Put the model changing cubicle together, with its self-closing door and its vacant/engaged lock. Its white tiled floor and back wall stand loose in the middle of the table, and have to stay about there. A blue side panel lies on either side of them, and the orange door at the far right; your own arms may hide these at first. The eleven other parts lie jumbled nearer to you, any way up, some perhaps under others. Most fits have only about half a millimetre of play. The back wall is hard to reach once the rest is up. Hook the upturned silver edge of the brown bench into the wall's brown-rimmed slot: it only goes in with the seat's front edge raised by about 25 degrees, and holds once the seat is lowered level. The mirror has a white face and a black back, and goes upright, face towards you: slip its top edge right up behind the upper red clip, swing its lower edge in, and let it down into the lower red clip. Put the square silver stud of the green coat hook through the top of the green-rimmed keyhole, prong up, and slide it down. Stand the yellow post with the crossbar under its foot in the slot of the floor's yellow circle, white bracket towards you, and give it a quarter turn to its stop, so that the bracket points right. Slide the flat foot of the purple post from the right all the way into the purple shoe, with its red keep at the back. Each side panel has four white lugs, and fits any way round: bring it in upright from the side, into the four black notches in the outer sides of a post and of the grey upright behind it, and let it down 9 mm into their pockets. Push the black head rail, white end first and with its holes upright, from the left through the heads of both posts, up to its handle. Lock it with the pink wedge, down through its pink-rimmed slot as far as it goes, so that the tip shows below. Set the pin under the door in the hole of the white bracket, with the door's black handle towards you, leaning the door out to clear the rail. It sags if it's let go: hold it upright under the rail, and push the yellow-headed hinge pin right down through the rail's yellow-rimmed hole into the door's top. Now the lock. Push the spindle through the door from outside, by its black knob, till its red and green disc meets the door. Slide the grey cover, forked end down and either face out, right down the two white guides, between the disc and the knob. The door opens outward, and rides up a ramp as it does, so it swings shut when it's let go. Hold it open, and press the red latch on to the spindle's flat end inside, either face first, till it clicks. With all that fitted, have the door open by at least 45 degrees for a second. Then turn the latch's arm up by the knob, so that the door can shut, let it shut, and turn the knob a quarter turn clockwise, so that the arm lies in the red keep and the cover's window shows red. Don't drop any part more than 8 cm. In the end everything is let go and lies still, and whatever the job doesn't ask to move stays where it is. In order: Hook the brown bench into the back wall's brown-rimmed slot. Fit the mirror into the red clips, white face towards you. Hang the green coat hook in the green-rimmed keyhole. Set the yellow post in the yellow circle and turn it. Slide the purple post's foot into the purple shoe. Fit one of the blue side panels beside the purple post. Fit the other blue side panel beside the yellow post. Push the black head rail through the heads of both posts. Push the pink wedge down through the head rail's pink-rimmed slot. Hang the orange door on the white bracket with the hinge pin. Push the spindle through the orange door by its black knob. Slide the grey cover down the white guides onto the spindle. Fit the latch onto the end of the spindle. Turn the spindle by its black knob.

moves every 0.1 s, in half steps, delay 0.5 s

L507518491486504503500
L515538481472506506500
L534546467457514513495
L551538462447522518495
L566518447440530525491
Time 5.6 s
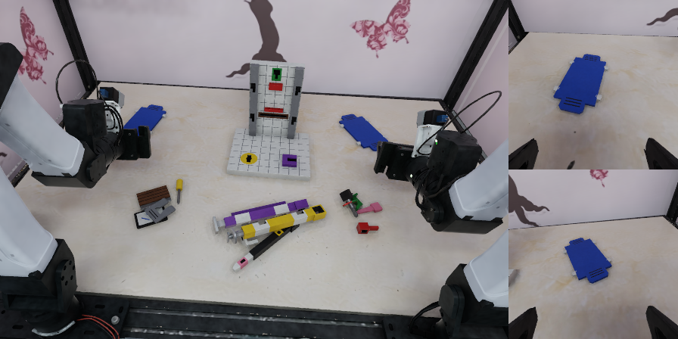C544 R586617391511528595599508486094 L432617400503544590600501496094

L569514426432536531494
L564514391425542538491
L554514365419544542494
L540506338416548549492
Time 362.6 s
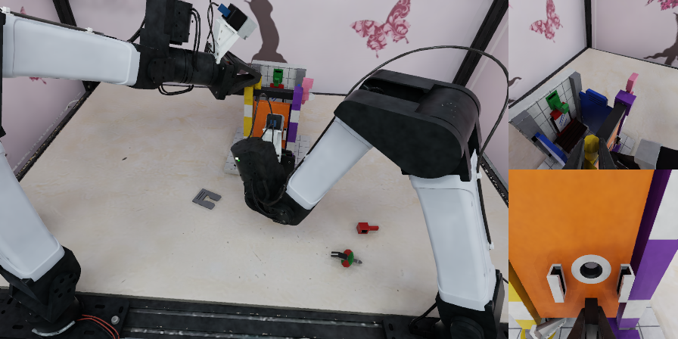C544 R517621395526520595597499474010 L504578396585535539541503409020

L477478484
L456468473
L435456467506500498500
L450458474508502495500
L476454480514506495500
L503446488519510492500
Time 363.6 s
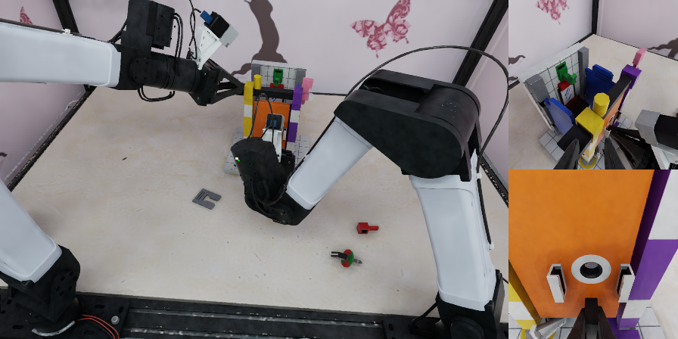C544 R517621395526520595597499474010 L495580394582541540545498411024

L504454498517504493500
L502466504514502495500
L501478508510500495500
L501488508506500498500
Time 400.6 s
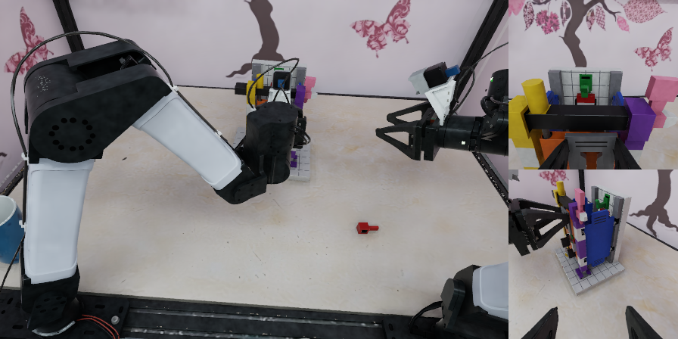C544 R563593377429532563566499575059 L517589391513502599599501486041

L498516498500502506490
L496512500500502506490
L496510498498502506490
L498510498498502506490
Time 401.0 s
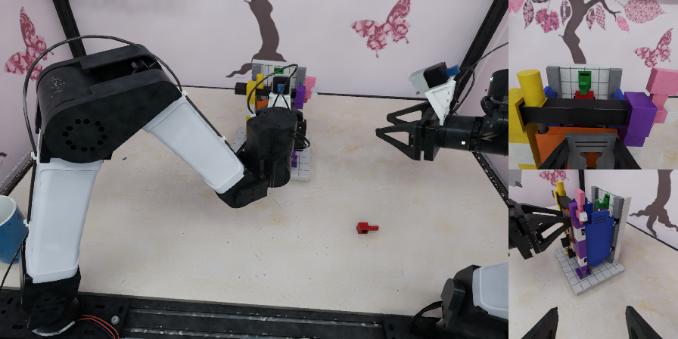C544 R563593377429532563566499575059 L518592392514502599599500486041

L498512496499502508490
L496512498499502508490
L498512498499502508490
L498508498
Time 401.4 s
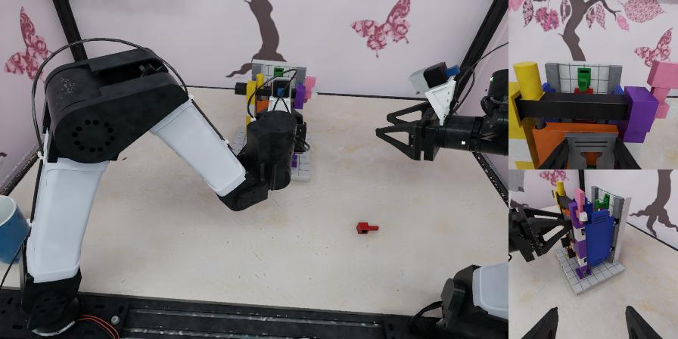C544 R563593377429532563566499575059 L518593392514501599599500486041

L500504498
hold
hold
hold
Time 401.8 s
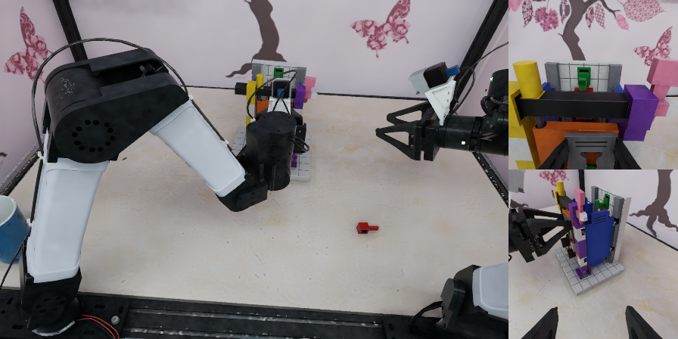C544 R563593377429532563566499575059 L518593392514501599599501486041

hold
hold
L498500500
L498502502
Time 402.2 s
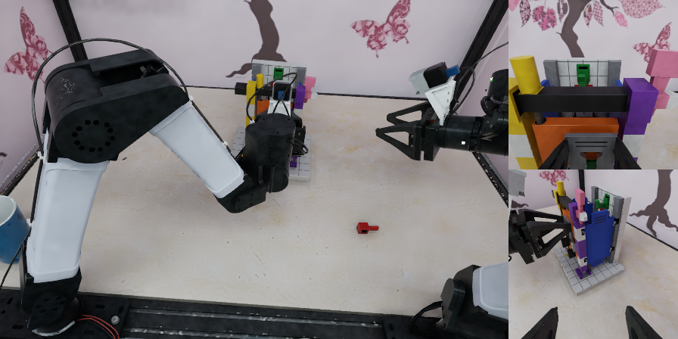C544 R563593377429532563566499575059 L518594391515502599599503485041

L498504502
L498508502
L498512502
L498518502
L498520504
L500514504
L498510504
L498508502
L500508502
L500510502
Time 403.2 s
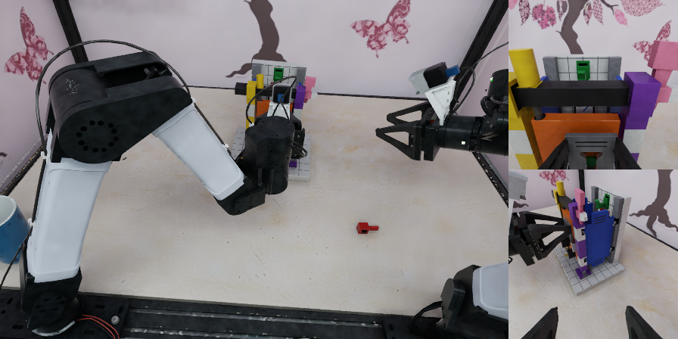C544 R563593377429532563566499575059 L518596391515502599599503485041

L500508502
L500508502
L500506502
L500506502
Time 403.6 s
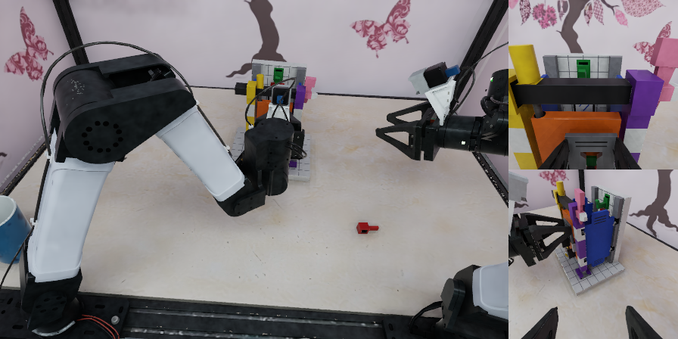C544 R563593377429532563566499575059 L518596391515501599599502485041

hold
hold
hold
hold
L500504500500500498509
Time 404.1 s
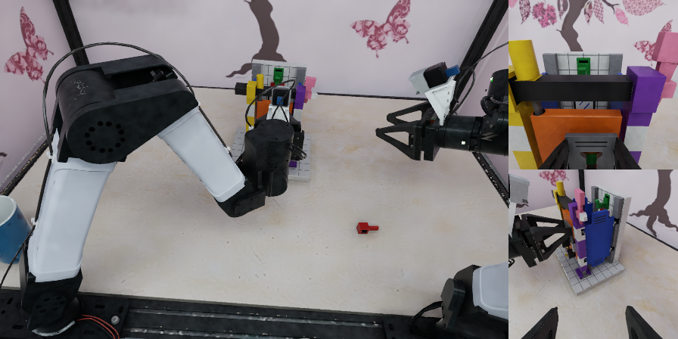C544 R563593377429532563566499575059 L518597392515502599599503485041

L500508500
L500514498
L500518498
L500518498
L500518498500498498500
L500512498
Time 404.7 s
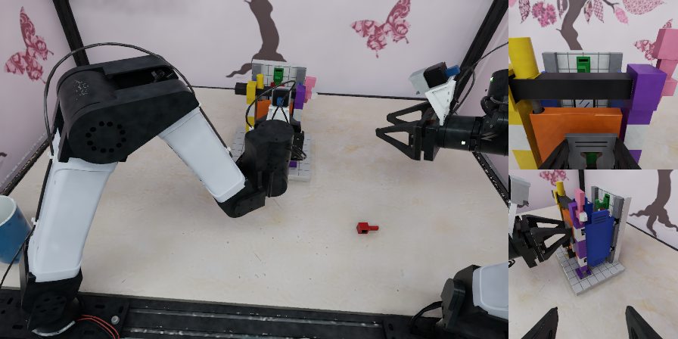C544 R563593377429532563566499575059 L518597392515502599599503485042

L500508498
L500508498
L500508498
L500506498
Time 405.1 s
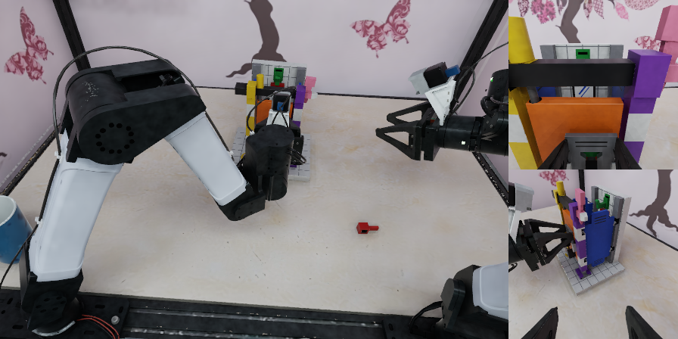C544 R563593377429532563566499575059 L518600392514502599599503486042

L500508498
L500508498
L500506498
L500506498
L500506500
L498506500
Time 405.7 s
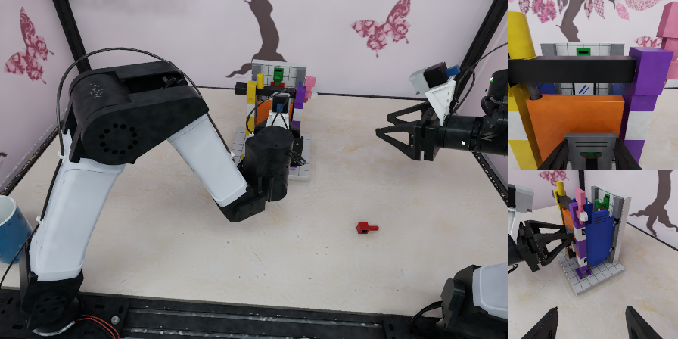C544 R563593377429532563566499575059 L518600392514502599599503486042

L498506500
L500506500
L500506500498500502514
L500506500498500502508
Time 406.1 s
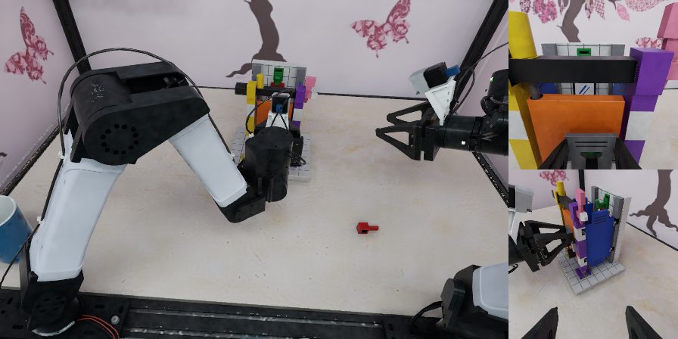C544 R563593377429532563566499575059 L517600392514501599599502486042

hold
L500484500
L500476500506502494500
L500476500506502494500
L500478498506500494500
L497476490505498492500
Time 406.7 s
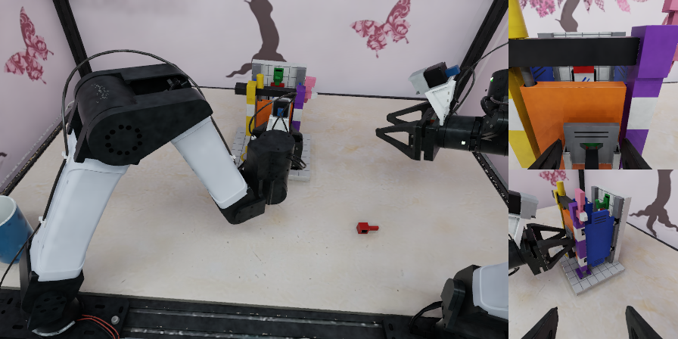C544 R563593377429532563566499575059 L517604392514504599599505486052

L493474483505498492500
L490478469506496494500
L486476455506496494500
L490476447504498494500
L492476444504500496500
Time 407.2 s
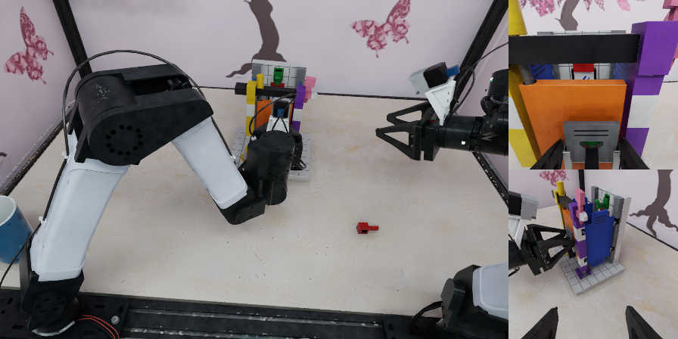C544 R563593377429532563566499575059 L517604392514504599599505486050

L493476464
L493478483
L494482496
L492484501
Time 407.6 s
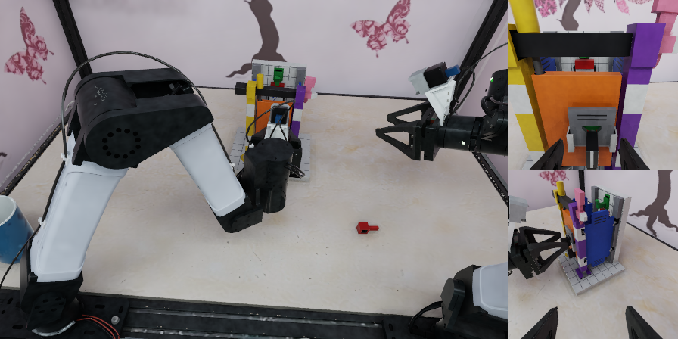C544 R563593377429532563566499575059 L517604387514503599599504486050

L494484502
L494484502
L496486500
L496490500
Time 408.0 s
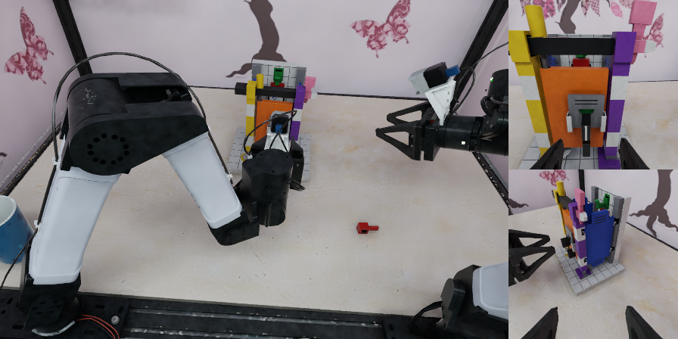C544 R563593377429532563566499575059 L517603380516502599599502484050

L498496500
L498502502
hold
hold
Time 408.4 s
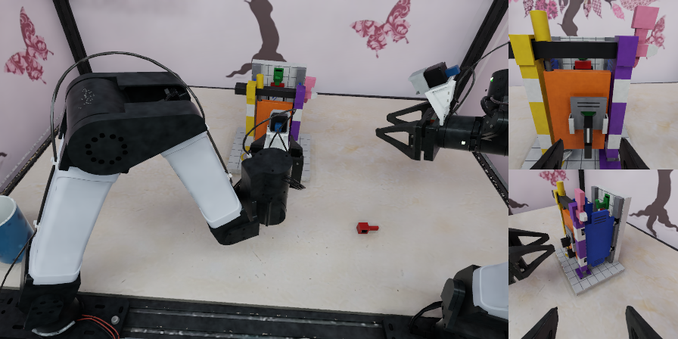C544 R563593377429532563566499575059 L517602380515502599599502485050

R498522496482512497500 L500518500490500505493
R496544494463524495500 L500534500483500507493
R488580473435544487500 L498540498477500510487
R476608450414558483500 L498542496473498508490
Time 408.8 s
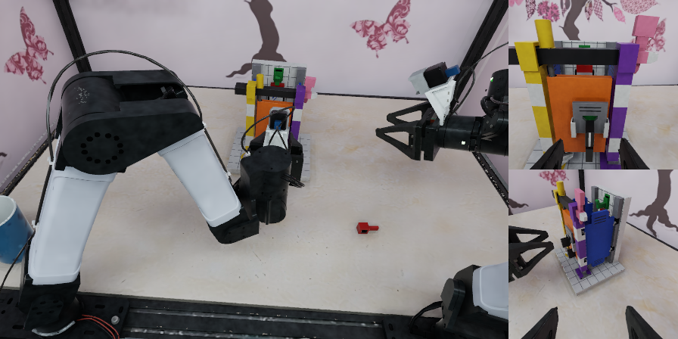C544 R563593377429532563566499575059 L516601380515501599599502485050

R482626419406576473507 L500530496476500506490
R498638402405592463507 L504518496482500501495
R530630391422604454507 L508510497488500499500
R556614391442608448500 L510506499492500499500
R575586408466598448500 L512504499494502496500
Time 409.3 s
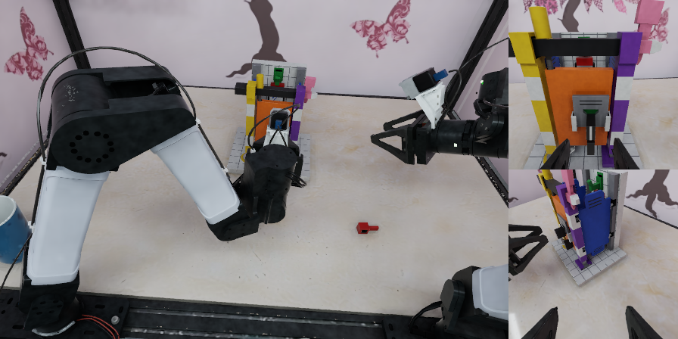C544 R561600375437545563573508567059 L516603380514507599599504485037

R578560424486586453500 L512498499
R562536451499562464500 L512496501
R542522467504538476500 L512494501
R531508488507526483500 L512494501
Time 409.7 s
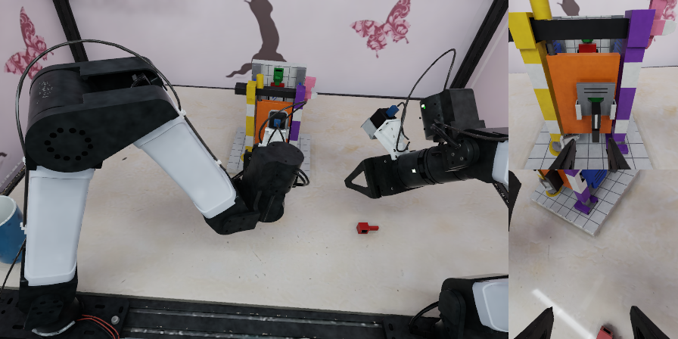C544 R555618357466579551592516537068 L515605380513515598599505486030

R524502498505518490500 L508496499
R520500502505514492500 L504498500
R516500503506510494500
R514500503506506494500
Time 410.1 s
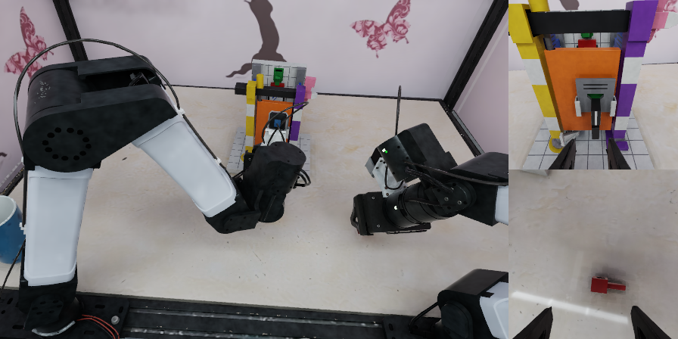C544 R560628343498588547600498507068 L515606380513517598599505486030

R512500503504506494500
R510500501504504496500
R506498502
hold
